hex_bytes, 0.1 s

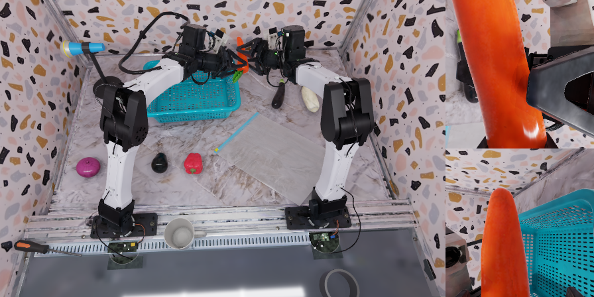R 73 639 702, -84 30 46, 38 92 10, 63. L 62 639 653, 92 34 20, 38 -89 -26, 35. Camera 842, 0 88 47, 100 0 0

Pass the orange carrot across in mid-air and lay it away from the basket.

7FC8048047FB80580A75C800800800800800800B9D
